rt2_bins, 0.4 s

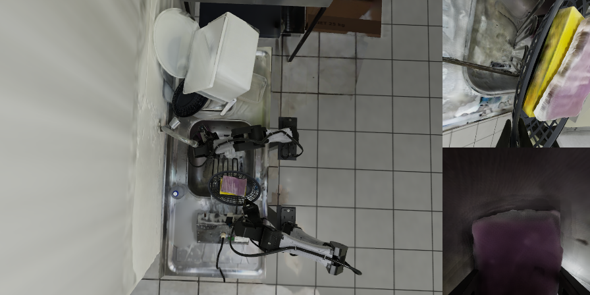R 432 -222 20, 25 -44 -86, -87 -49 0, 70. L 225 88 286, 24 -59 -77, 25 -73 64, 5. Camera 345 -62 1480, 0 -8 -100, -100 -4 0

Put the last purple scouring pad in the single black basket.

0 128 129 140 128 128 128 72 128 128 128 128 128 128 255
